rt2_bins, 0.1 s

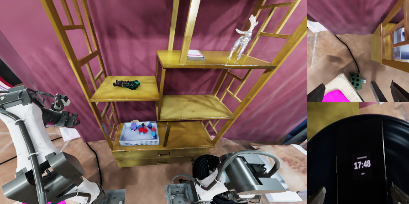R 87 -455 343, 59 -21 -78, -38 -93 -3, 91. L 275 389 697, 49 1 -87, 1 -100 0, 92. Camera -83 0 1107, 78 -8 -62, -8 -100 4

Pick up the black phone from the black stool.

0 118 133 129 128 120 125 1 128 128 128 128 128 128 0
